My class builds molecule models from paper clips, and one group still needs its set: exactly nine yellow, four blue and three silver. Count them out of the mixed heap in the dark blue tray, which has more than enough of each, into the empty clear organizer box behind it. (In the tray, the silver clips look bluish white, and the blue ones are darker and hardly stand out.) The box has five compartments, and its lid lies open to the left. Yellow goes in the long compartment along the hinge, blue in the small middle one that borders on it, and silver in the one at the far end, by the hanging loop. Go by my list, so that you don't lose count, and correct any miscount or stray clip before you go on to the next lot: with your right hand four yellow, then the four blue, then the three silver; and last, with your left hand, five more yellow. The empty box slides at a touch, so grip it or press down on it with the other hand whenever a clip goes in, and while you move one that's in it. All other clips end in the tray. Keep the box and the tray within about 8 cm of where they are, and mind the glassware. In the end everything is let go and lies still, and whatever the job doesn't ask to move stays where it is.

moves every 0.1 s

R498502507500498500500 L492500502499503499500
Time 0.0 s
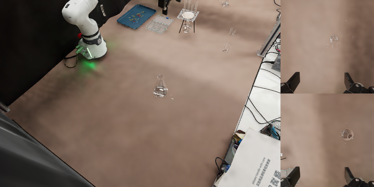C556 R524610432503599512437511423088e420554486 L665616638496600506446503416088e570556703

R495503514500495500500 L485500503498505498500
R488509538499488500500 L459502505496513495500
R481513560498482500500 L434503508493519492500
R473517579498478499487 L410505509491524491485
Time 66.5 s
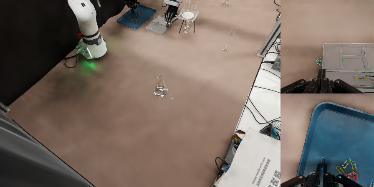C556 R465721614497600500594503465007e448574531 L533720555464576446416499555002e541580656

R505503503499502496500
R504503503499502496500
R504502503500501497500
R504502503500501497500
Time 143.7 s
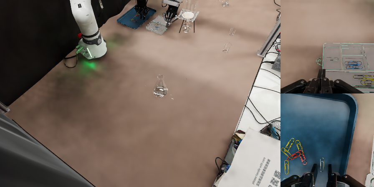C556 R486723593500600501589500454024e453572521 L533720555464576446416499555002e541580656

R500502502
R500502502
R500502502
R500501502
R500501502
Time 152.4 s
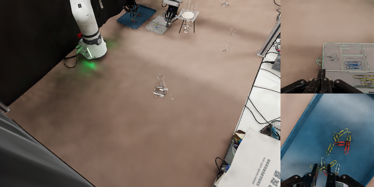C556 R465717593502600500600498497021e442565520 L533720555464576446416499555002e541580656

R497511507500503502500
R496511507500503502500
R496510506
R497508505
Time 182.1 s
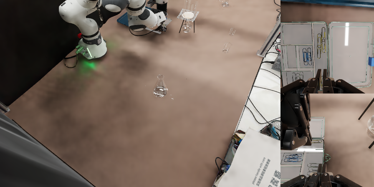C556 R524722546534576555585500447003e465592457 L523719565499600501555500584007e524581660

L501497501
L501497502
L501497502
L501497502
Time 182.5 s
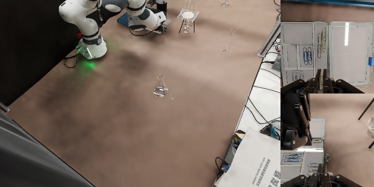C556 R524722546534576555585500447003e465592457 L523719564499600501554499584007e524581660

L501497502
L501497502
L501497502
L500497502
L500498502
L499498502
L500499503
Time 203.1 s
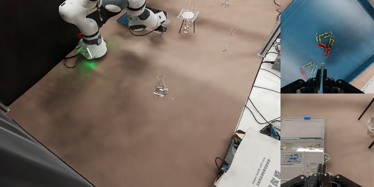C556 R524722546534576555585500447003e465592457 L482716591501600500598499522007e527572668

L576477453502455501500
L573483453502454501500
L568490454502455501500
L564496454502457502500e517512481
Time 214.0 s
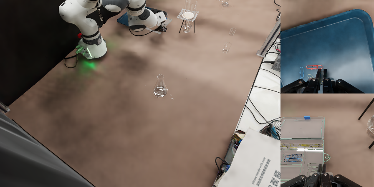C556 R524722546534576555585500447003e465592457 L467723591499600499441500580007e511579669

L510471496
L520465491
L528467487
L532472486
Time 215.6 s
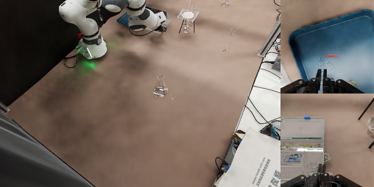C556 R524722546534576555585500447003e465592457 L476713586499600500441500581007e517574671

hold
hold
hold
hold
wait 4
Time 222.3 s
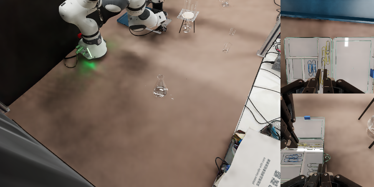C556 R524722546534576555585500447003e465592457 L515718567499600502554499584014e538578658

L500496501500500500511
L500493501
L496489505500498500500
L493486509500495500500
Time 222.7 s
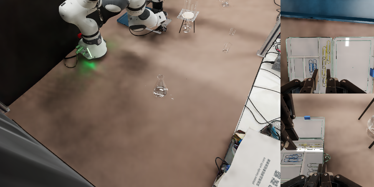C556 R524722546534576555585500447003e465592457 L515716567499600501554500584020e538577659

L479485528501487500500
L465484545501480500500
L453487560501475500500
L446489569501472500500
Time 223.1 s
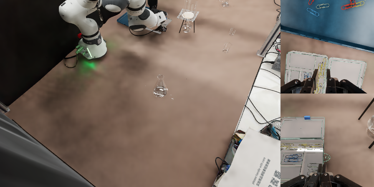C556 R524722546534576555585500447003e465592457 L505713578500600501537499593020e534572665

L445494572500470501500
L447497571500469501500
L450503568500469501500
L452508564500470502500
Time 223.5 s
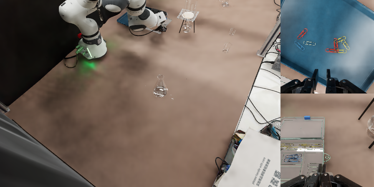C556 R524722546534576555585500447003e465592457 L487713599500600500509500600020e528567675

L460515552500473502500e487497512
L468520541500477502500e487503503
L482518523501483502500
L491515508501489501500
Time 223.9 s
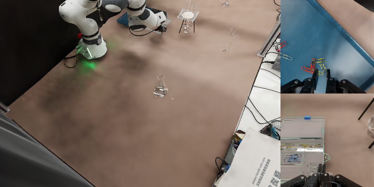C556 R524722546534576555585500447003e465592457 L478717613499600500488500599020e524566679

L496511498500494501500
L495508495500496501500
L495508494
L496508495
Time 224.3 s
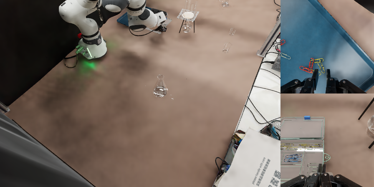C556 R524722546534576555585500447003e465592457 L478717613499600500485500599020e524566678

L496508495
L496508495
L496507495
L496506495
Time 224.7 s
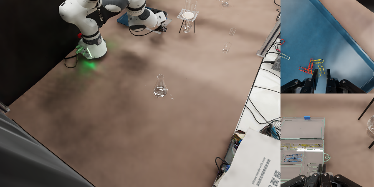C556 R524722546534576555585500447003e465592457 L478719613499600500484500599020e524566678

L496503495
L496501496
L497499498
L498499500
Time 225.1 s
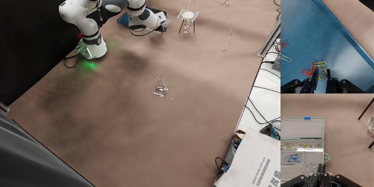C556 R524722546534576555585500447003e465592457 L477720611498600500483500599020e523568676

L500498502
L500499502
L501499502
L501499502
L501499502
L501499502
L501499502
L501499502
L501499502
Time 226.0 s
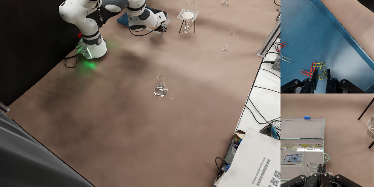C556 R524722546534576555585500447003e465592457 L477720612498600500483500599020e523568676

L501499501
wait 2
L499499501500493500500
L498499501500486500500
L497499501500484500500
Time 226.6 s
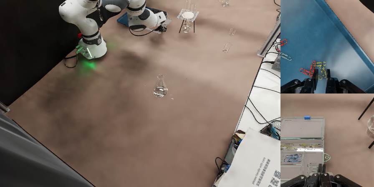C556 R524722546534576555585500447003e465592457 L477720612498600500475499597020e523568676

L497500501500484500500
L497500501500489499500
L498500500500494499500
L499501499
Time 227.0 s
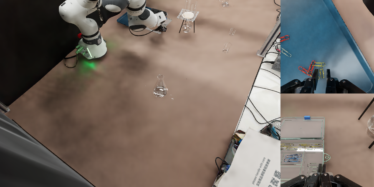C556 R524722546534576555585500447003e465592457 L476720612498600501465499594020e523568676

L499502498
L499503498
L499504498
L499504498
L499504498
L499504498
L499504498
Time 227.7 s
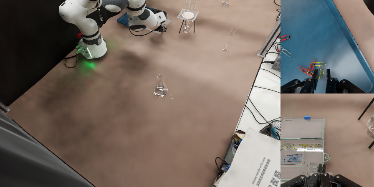C556 R524722546534576555585500447003e465592457 L476720612498600501464499593020e522568676

L498504498
L498504498
L498503498
L498502498
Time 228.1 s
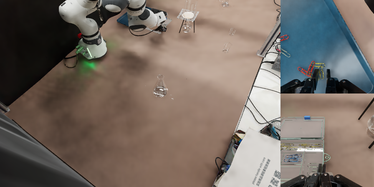C556 R524722546534576555585500447003e465592457 L476721612499600501464499593020e521568676

L499501498
hold
hold
L500500500
L500501500
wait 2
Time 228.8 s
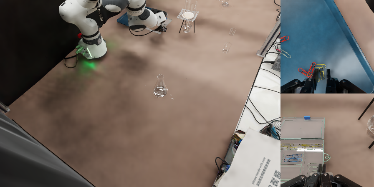C556 R524722546534576555585500447003e465592457 L476721612499600501464499593020e521569676

hold
hold
hold
L501502501
L501504501
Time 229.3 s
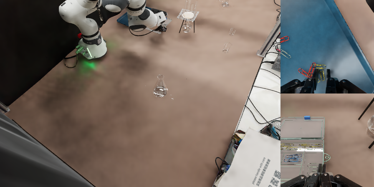C556 R524722546534576555585500447003e465592457 L476722612499600500464499593020e521569676

L501503501
L501502501
hold
hold
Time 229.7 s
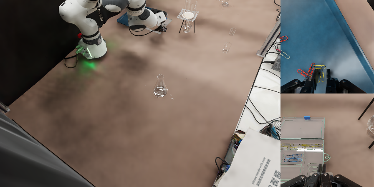C556 R524722546534576555585500447003e465592457 L476723612499600500464499593020e520569675

L501500500
L501501500
hold
hold
hold
hold
L501501500
L501502500
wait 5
L500500500
L499501500
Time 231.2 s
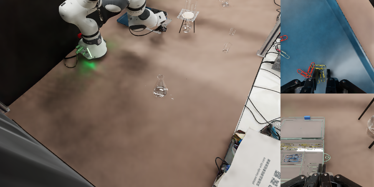C556 R524722546534576555585500447003e465592457 L476723612499600500464499593020e520569675

L499501501500500500487
L499502501500500500487
L499501501500500500489
L500501501
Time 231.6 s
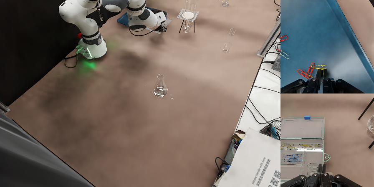C556 R524722546534576555585500447003e465592457 L476723612499600500464499593007e520569675

hold
L500502501
L500499501
L500497501
L500493501
L500489501
L500483501
L500478501
L506470492
L513464483
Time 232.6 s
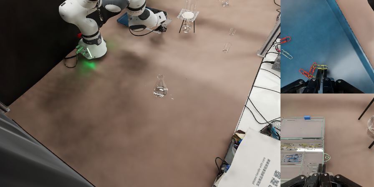C556 R524722546534576555585500447003e465592457 L476721610498600499464500593007e521569676

L518467478
L521472475
L516480483
L510486492
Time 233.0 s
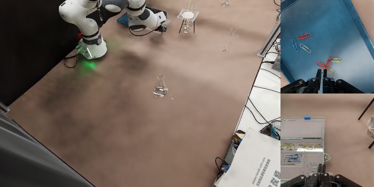C556 R524722546534576555585500447003e465592457 L481716604498600499462501593007e524567676

L504489499502503499500
L501490502502503499500
L500490501
L500491501
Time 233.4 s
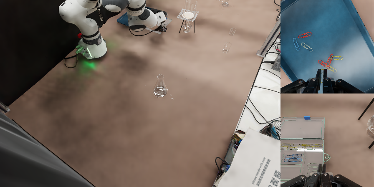C556 R524722546534576555585500447003e465592457 L482714603499600500464499593007e525567676

L500494501
L500498502
hold
L500502502
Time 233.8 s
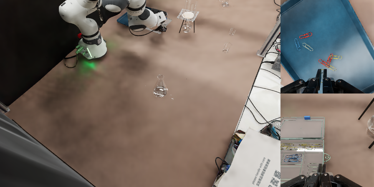C556 R524722546534576555585500447003e465592457 L481712603499600501465499594007e526566677

L500503502
L501503502
L501503501
L501502500
hold
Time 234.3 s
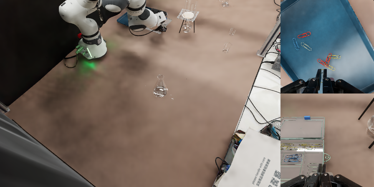C556 R524722546534576555585500447003e465592457 L482713604499600501465499594007e526566677

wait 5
L503497495499504501500
L507493491499508501500
L523490474499521501500
L539487457500532500500
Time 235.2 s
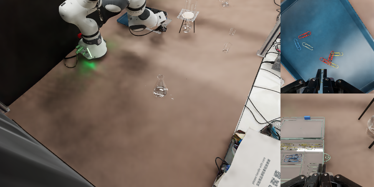C556 R524722546534576555585500447003e465592457 L485712601499600500477499597007e527566677

L553487442500541500500
L561490434501545500500
L560499433501546499500
L556508434501546499500
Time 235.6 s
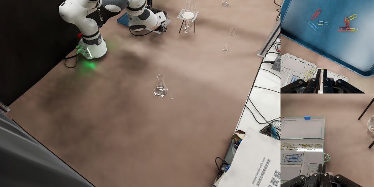C556 R524722546534576555585500447003e465592457 L504708584498600499523501597007e534567672

L544520444501538498500
L534527452502531498500
L518527467502520498500e515528464
L507523479502513498500e511522473
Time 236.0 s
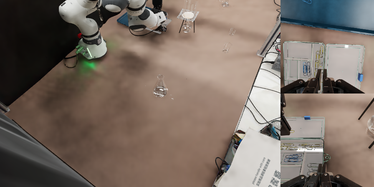C556 R524722546534576555585500447003e465592457 L515713572498600500550501587007e539573663

L500517487502507499500
L499512491501504499500
L501509492501503499500
L502507493
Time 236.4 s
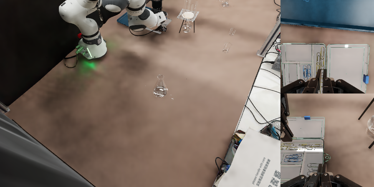C556 R524722546534576555585500447003e465592457 L514716572498600501553500585007e540575660

L503506492
L503505492
L503505492
L503505492
L503505492
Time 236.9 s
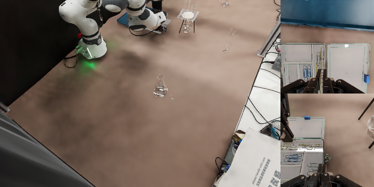C556 R524722546534576555585500447003e465592457 L514717571498600501554500584007e540576660

L503504493
L502503496
L501502498
hold
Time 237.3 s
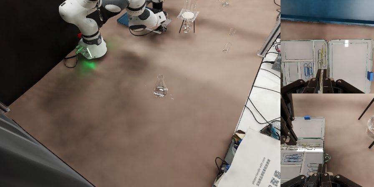C556 R524722546534576555585500447003e465592457 L515718569499600502555500584007e541577658

L499499502
L499498502
L500498502
L500498502
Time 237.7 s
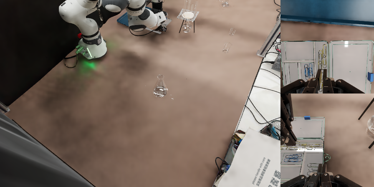C556 R524722546534576555585500447003e465592457 L515718569499600502554499584007e541578658

L501498502
L501498502
L501498502
L501498502
L501498502499500499517
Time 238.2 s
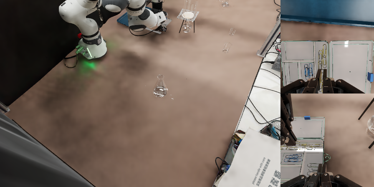C556 R524722546534576555585500447003e465592457 L515718569499600502554499584008e541578658

L501498502499500499517
L500498502500500499515
L500498502
L501498502
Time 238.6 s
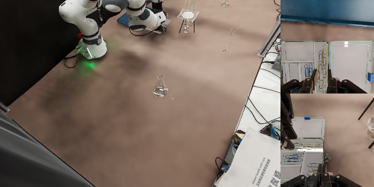C556 R524722546534576555585500447003e465592457 L515718569499600502554499584024e541578658

L501498502
L502498502
L502499502
hold
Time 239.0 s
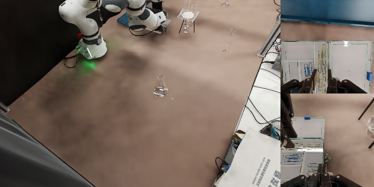C556 R524722546534576555585500447003e465592457 L515718570500600502554499584024e541577658

hold
hold
hold
hold
hold
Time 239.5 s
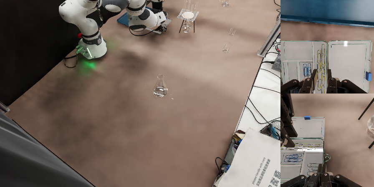C556 R524722546534576555585500447003e465592457 L515718570500600502554499584024e541577659

R500499500500500500518 L499496499
R500499500500500500518 L499492499
R500499500500500500518 L500485502
R500499500500501500507 L501479505
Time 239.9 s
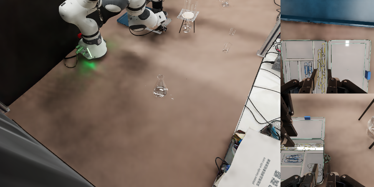C556 R524722547534576555585500447021e465592457 L516716570500600502554499584024e541575660

L510465526
L519454546
R501496499 L528449566
R501492499 L535447580
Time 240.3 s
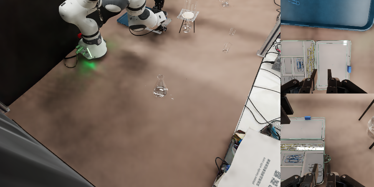C556 R524721547534576555585500447021e465592457 L520705580502600502554498584024e543567671

R501487499 L534455578
R500483497 L529463571500501503500
R496473489 L518476550499501503500
R491465481 L509486532499501503500
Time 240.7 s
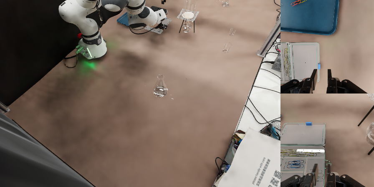C556 R524717548536574556585499447021e462590455 L529694600502600502553497585024e546556691

R478457461498501502500 L501493514499502503500
R466453444497500503500 L497498503499502504500
R465463444496500503500 L495499496499502504500
R468477451496501503500 L495499494499501504500
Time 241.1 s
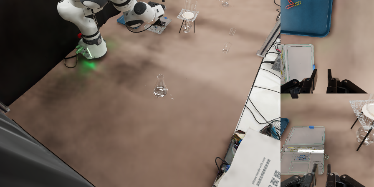C556 R519704537535574557585500447021e446581447 L530693604502600502553497585024e546555696

R477490470496501502500 L496499493499501503500
R488496488497500502500 L496499493499501503500
R497498497 L497499493499501503500
R502498499 L497499493
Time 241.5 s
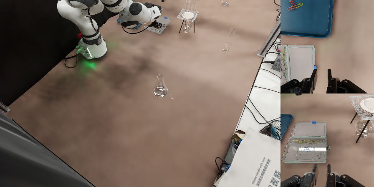C556 R514702532534575556585501447021e437578443 L530693603500600502554499584024e546555696

R504498497 L498500494
R504499496 L498500496
R504499495 L498501497
R504499495 L499501498
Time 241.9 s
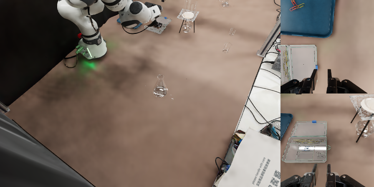C556 R514702532534576555585501447021e437577445 L529693602499600501554500584024e546555696

R504499497 L500502499
R503499498 L500502499
L500503500
L500503500
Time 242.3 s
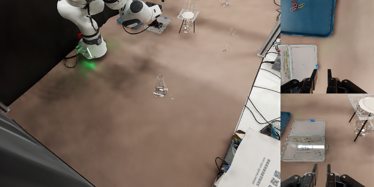C556 R515702531534577554585499447021e437575446 L529693602499600501554500584024e546555696

L500502500
hold
hold
hold
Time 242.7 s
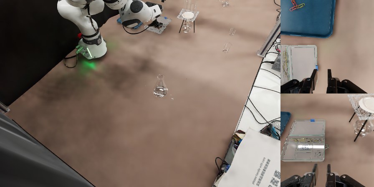C556 R515702531534577554585499447021e437575446 L529693602499600501554499584024e546555695

hold
hold
hold
hold
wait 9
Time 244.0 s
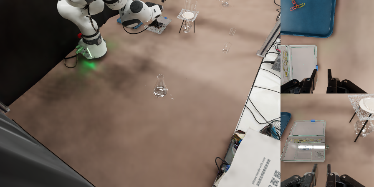C556 R515702531534577554585500447021e437576446 L529693602499600501554499584024e546555695

hold
hold
hold
hold
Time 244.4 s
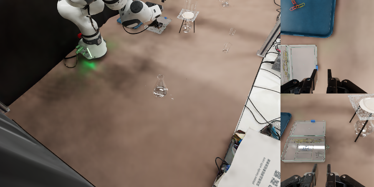C556 R515702531534577554585500447021e437576446 L529693602499600501554499584024e546555695

done
